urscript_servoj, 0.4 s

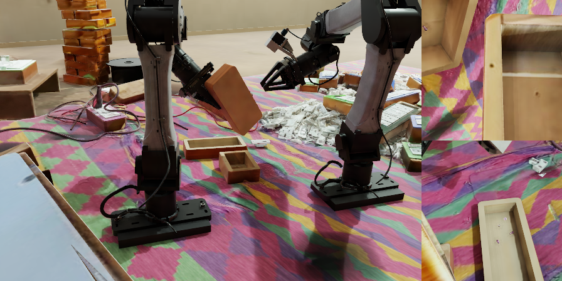R joints -6 77 58 -58 -61 -75, 262 -108 206, 20 86 -48, 97 -23 -1, 40. L joints -17 97 79 -88 44 -17, 205 44 183, -39 -61 -69, 24 -79 57, 11. Camera -664 317 462, 89 -26 -38, -28 -96 0
servoj([-0.0981, 1.3494, 1.0063, -1.0060, -1.0568, -1.3129]) # right
rq_move(147) # right
servoj([-0.2886, 1.6928, 1.3740, -1.5320, 0.7744, -0.2924]) # left
rq_move(226) # left

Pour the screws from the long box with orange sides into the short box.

servoj([-0.1865, 1.9266, 1.6297, -1.3311, 0.7333, 0.4429]) # left
rq_move(255) # left
